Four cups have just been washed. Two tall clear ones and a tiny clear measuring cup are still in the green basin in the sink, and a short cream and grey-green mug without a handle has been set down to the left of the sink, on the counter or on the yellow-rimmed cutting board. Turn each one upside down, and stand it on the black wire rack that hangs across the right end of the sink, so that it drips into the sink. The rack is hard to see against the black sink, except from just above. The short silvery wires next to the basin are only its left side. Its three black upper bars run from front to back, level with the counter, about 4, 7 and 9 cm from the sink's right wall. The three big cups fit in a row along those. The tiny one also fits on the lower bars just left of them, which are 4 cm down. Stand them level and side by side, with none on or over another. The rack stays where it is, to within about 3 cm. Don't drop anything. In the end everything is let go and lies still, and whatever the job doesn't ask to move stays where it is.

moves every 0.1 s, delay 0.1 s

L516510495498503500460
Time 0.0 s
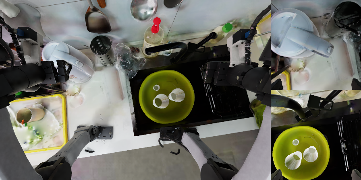C583 R565605280502590543600499499094 L427602284502587549600498500093

L533520490496506501460
L548531484494508502471
L551532481495507502490
L548533482496505503495
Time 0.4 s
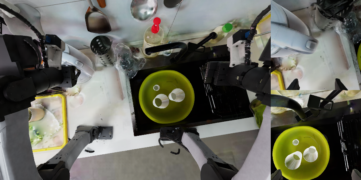C583 R565605280502590543600499499094 L440611281507591541599498489047

L546535483496504503500
L546537485497504504500
L545537486497504503500
L546536487498504503500
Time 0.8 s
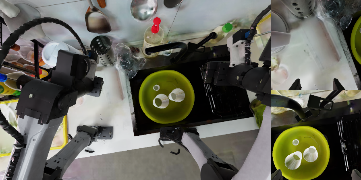C583 R565605280502590543600499499094 L458625274508595532597500475045

L547536489497503503500
L550539489496503503500
L551540489494503503500
L552539489494503503500
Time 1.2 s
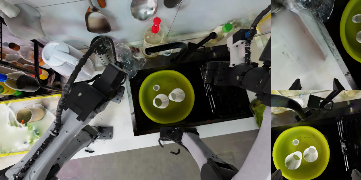C583 R565605280502590543600499499094 L476637268508597524593502464045

L553538489493503503500
L554537489493503503500
L556535489492503502500
L561531491491503499500
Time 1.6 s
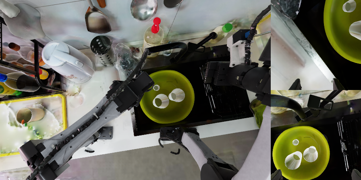C583 R565605280502590543600499499094 L493652264503599514589504455045

L563530492490503498500
L557529493490502498500
L551528493490502499500
L541523494491501499500
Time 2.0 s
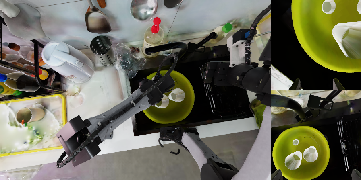C583 R565605280502590543600499499094 L512664262504600504587499450045

L533519494492501500500
L524515495493500500500
L519513495493500501500
L511508495495500501500
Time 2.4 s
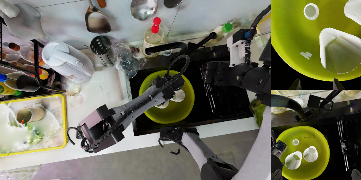C583 R565605280502590543600499499094 L523671262505600497585494448045

L504504495496499502500
L499501494497499502500
L498500495498499502500
L498500496
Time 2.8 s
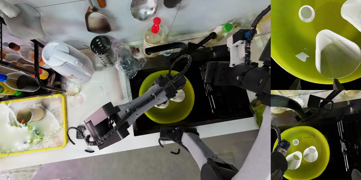C583 R565605280502590543600499499094 L525672262506600496585493448045

L498500496
L498500496
L498500496
L498500496
L498500496
L498500497
L497501498
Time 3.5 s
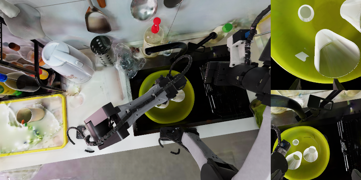C583 R565605280502590543600499499094 L526672262506600495586493449045

L497502499
L498501499
L498501499
L498501500
L498501500
L499501500
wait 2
L498501500
L498501500
L499501500
L501515499
L503526498499500499500
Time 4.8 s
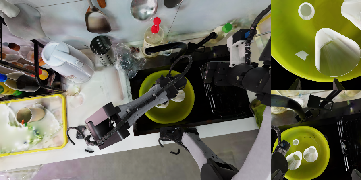C583 R565605280502590543600499499094 L525672262505600495586493449045

L504531498
L502532498
L502527499
L502523500
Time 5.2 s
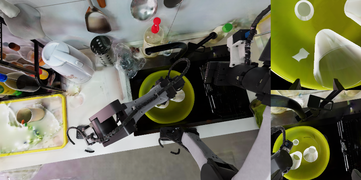C583 R565605280502590543600499499094 L526680261504600493586493449045

L501520500
L500516500
L499514499
L499514499
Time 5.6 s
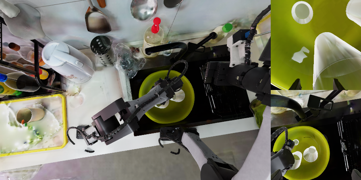C583 R565605280502590543600499499094 L526684261505600494586492449045

L498515499
L497516498
L496515498
L497511498
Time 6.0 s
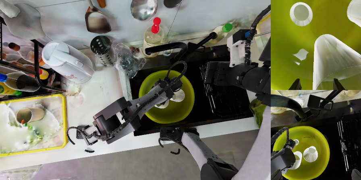C583 R565605280502590543600499499094 L527687261506600494586492449045

L497508498
L497507498
L497507498
L496506498
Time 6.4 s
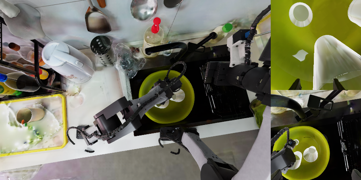C583 R565605280502590543600499499094 L527688261506600494586492449045

L496506498
L496506498
L496506498
L496506498
L496506498
L498504499
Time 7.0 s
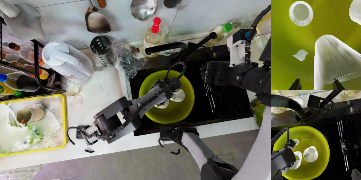C583 R565605280502590543600499499094 L526689261506600494586492449045

hold
hold
hold
hold
L500500500500500500460
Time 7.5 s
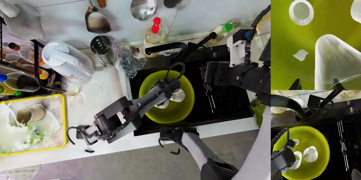C583 R565605280502590543600499499094 L526689261506600494586492449045

L500500500500501500460
L500500500500501500479
L499500499500501500494
L500500500500500500494
